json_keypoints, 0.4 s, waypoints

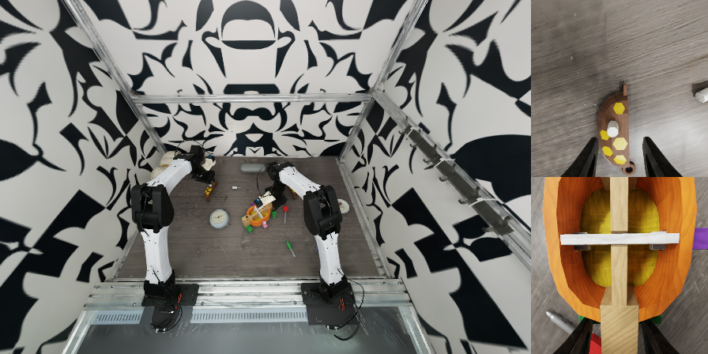R 360 -95 59, -15 22 -97, 84 55 -1, 46. L 507 239 75, 29 -11 -95, -30 -95 2, 39. Camera -54 -57 801, 63 -1 -78, -1 -100 1
{"right": {"points": [377.7, -121.3, 174.8, 332.5, -113.5, 59.1, 387.5, -77.4, 58.8]}, "left": {"points": [472.3, 251.6, 189.5, 498.2, 210.2, 75.9, 515.8, 267.0, 74.8]}}

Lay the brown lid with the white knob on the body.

{"right": {"points": [377.1, -120.8, 174.9, 332.2, -113.8, 59.0, 387.7, -77.2, 58.7]}, "left": {"points": [470.3, 255.9, 186.3, 492.6, 218.7, 70.5, 508.9, 276.8, 70.6]}}
